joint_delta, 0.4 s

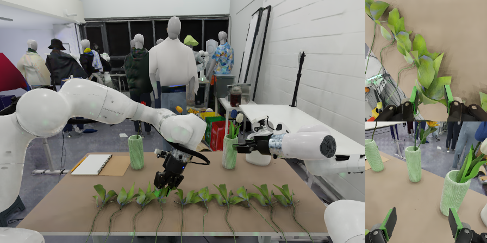R joints -103 57 104 -145 -148 177 92, 501 -269 213, 75 57 -34, 60 -80 -1, 83. L joints -1 30 -54 -102 29 88 -104, 372 67 59, -20 45 -87, 59 -66 -47, 43. Camera -304 -32 606, 94 1 -33, 1 -100 -1

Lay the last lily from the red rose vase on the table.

R462501498492554530432500 L487511519498504516493461
